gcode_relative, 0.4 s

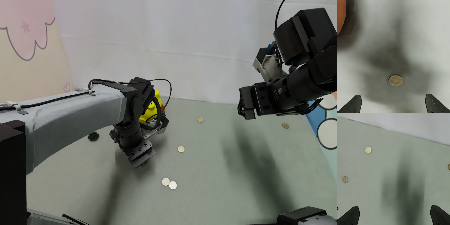R 264 -185 195, 36 3 -93, 8 -100 0, 88. L 228 131 41, -1 1 -100, -80 -60 0, 80. Camera 3 49 561, 57 -4 -82, -4 -100 1

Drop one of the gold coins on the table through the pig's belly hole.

T1 G91 G1 X0.0 Y0.0 Z0.0 A0.0 B0.0 C0.0 S87.6
T2 G91 G1 X-1.2 Y-0.9 Z-8.7 A0.0 B0.0 C0.0 S41.0
